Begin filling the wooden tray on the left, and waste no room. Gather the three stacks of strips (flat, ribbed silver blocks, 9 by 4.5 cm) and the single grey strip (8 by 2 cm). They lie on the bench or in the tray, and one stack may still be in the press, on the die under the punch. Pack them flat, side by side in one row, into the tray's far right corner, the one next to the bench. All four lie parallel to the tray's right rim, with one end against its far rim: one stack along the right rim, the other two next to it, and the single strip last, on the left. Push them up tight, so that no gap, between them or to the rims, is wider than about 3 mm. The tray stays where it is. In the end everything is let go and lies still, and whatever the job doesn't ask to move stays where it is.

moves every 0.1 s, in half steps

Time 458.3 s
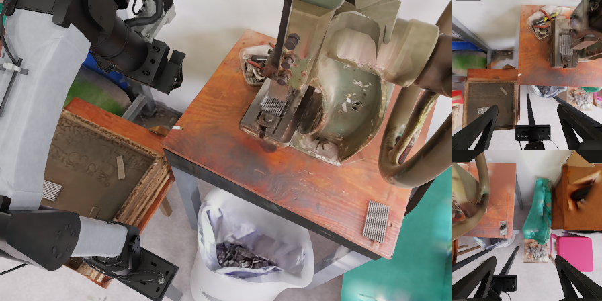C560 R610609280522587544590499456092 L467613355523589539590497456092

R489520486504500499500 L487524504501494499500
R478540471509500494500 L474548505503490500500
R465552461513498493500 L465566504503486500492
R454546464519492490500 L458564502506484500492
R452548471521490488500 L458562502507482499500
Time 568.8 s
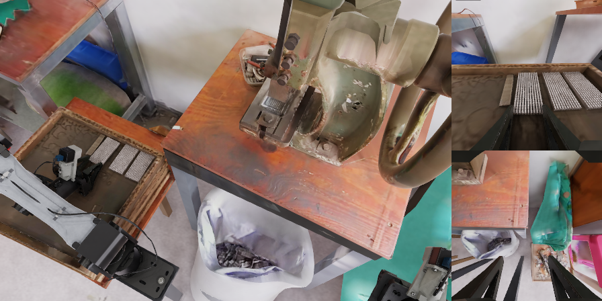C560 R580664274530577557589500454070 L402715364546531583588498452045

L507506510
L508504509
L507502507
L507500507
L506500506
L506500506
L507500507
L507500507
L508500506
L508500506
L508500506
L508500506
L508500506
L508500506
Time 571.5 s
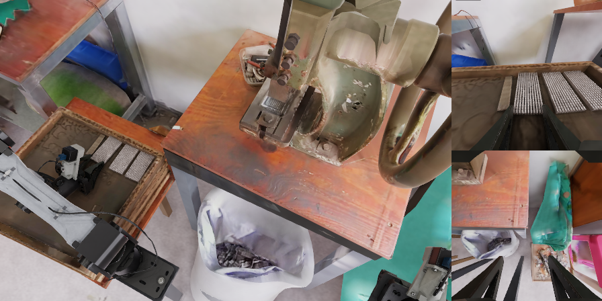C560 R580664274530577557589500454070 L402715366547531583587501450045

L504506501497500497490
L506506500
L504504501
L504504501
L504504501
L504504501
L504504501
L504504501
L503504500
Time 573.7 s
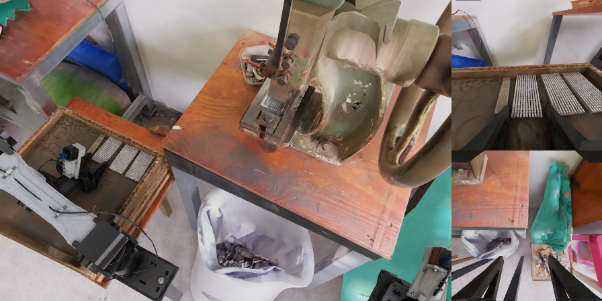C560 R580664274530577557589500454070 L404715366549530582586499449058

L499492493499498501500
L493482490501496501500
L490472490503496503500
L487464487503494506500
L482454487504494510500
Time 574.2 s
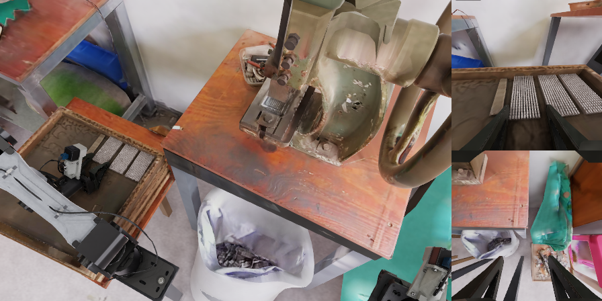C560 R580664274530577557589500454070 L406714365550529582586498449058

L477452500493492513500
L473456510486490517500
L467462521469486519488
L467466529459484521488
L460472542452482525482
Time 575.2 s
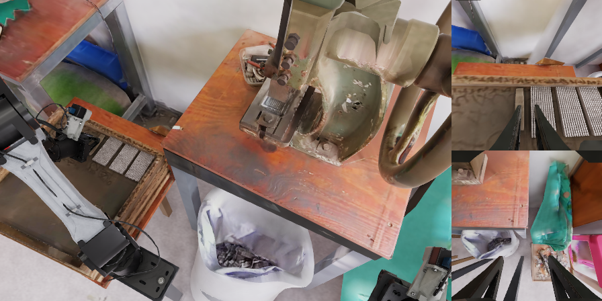C560 R580664274530577557589500454070 L401708379536570562590493456019

L446504513471484528488
L452504516473486526494
L456500512481488524500
L460506502483490520491
L466510497484490515492
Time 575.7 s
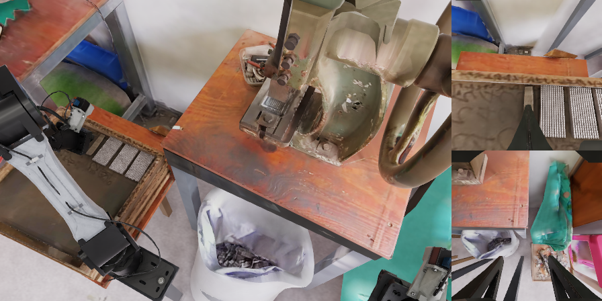C560 R580664274530577557589500454070 L398710381526581553592496460000

L467514498484492515500
L472518497486492514500
L473520495484492513500
L475512494489492511500
L473504495493494510500
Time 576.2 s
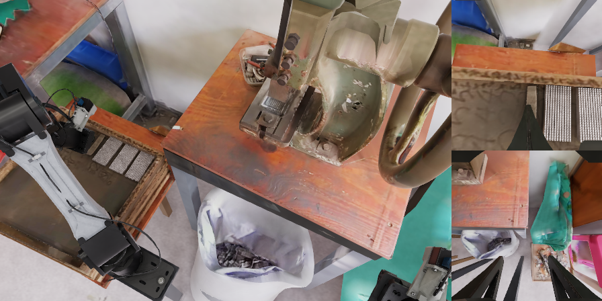C560 R580664274530577557589500454070 L397714382523585547592496462000

L473500495496494510500
L475498497497494508500
L476498495496494507500
L477498497497496506500
L479498495498496507500
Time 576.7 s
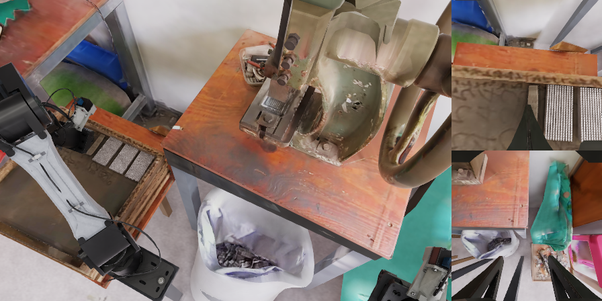C560 R580664274530577557589500454070 L396714382522586546593497463000

L479498495498496507500
L480498494498496507500
L480498494498496507500
L480498494498496507500
L480498494498496507500
L480498494498496507500
L482498495497496506500
L485498496
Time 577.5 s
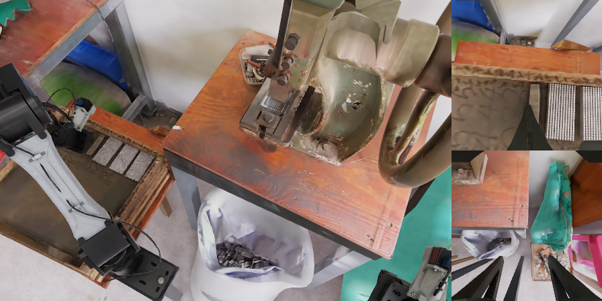C560 R580664274530577557589500454070 L396714381520587545593498463000

L487496498
L492496500
L493494501
L493494501
L492494500
L492494500
L493494501
L493494501
L493494501
L492494500
L493494501
L491502503
L491508503
L490510504
L491514503
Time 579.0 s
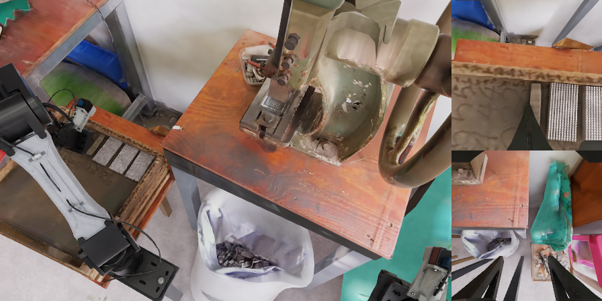C560 R580664274530577557589500454070 L395715381519587545593498464000

L491516503
L493514501
L494514500
L494510500
L494508500
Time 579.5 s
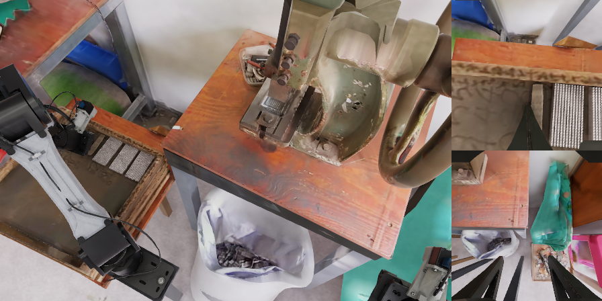C560 R580664274530577557589500454070 L395717382519587545593499464000

L496506499
L496504499
L494504500
L494504500
L494504500
L494504500
L494504500
L494502500
L494500500
L494500500
L494500500
L494500500
L496500499
L496500499
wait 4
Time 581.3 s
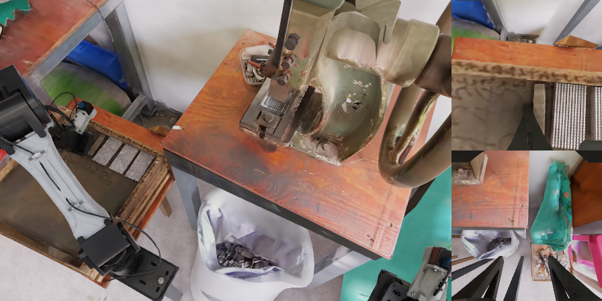C560 R580664274530577557589500454070 L395718381519587545593499464000

hold
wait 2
L501500499500500500519
L503500500500500500519
L504500499500500500529
L506502497500500500518
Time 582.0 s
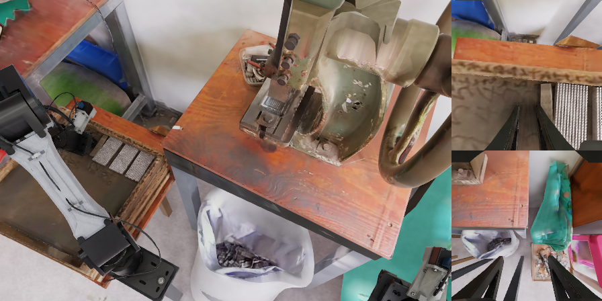C560 R580664274530577557589500454070 L394718382518587546593500464031

L507502496500500500524
L510502493499500499516
L513504490497500497520
L514504489497500497514
L516504487497500497518
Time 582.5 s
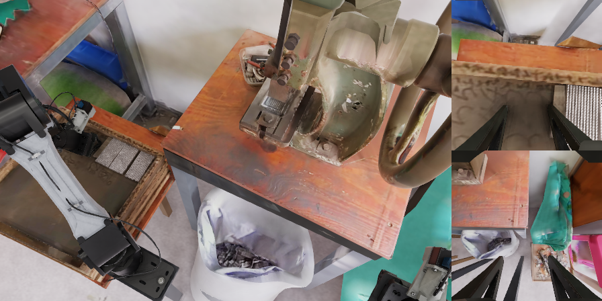C560 R580664274530577557589500454070 L393717383517587547593501464067

L516504487497500497512
L519504488496500496515
L520504486496500496510
L520504486496500496513
L520504486496500496508
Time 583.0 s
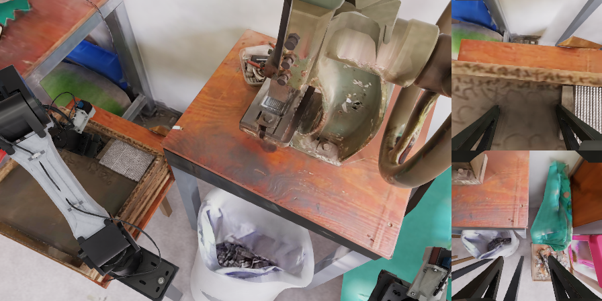C560 R580664274530577557589500454070 L393718382517587547593501464090

L520504486
L520502486
L517502486
L517502486
L517502486
L519502488
L519502488
L517502486
L516502487
L516502487
L516502487
L516502487
L519502488
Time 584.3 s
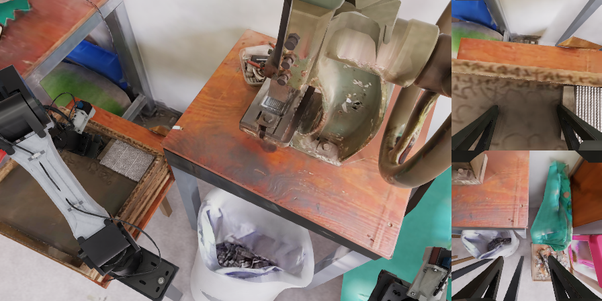C560 R580664274530577557589500454070 L394718382517587547594501465091

L516502487
L510502490
L507500493
L507500493
L511500492
L517500489
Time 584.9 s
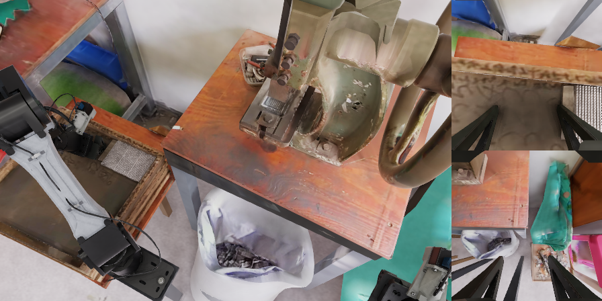C560 R580664274530577557589500454070 L395718381518587547594500466091

L519500488
L519498490
L517500492
L516500493
L516500496
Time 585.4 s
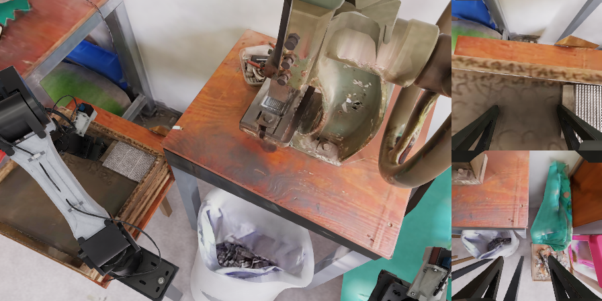C560 R580664274530577557589500454070 L395718380517587547594500466091

L516500496
L516500496
L516500496
L516500496
L513500496
L508498500
L507498502
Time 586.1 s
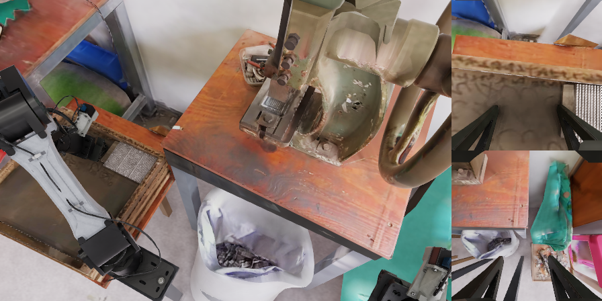C560 R580664274530577557589500454070 L396718380517587546594500466091

L506498503
L506498503
L500482508504502501475
L494464517507502504475
L488450517508502506488
L483436520510500507500
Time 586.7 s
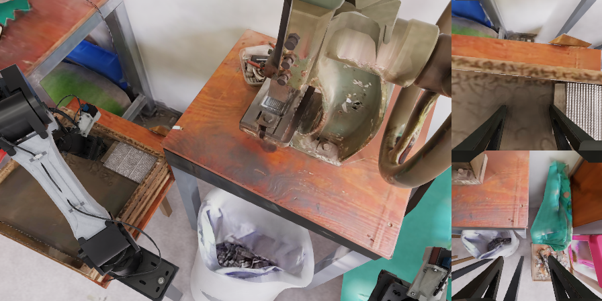C560 R580664274530577557589500454070 L399716378519588545594498465068

L497438506504502504500
L513448490497504503500
L533460476494506506511
L543464472493508510511
L541464474493508513506
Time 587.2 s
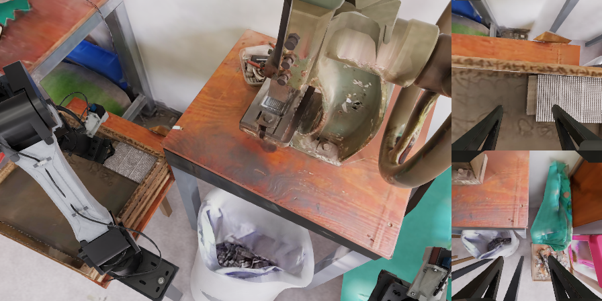C560 R580664274530577557589500454070 L408710371521591537592494461078

L536456476494508514510
L527456479496504513510
L520456486496504513505
L513462493497502511500
L503470500501500510500
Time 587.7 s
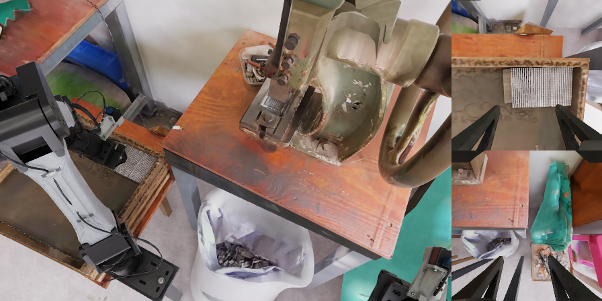C560 R580664274530577557589500454070 L418705364519594528589495455087

L500472503503498509505
L500474503501498507505
L500472506503498506500
L497474508504498507500
L497476508504498507500
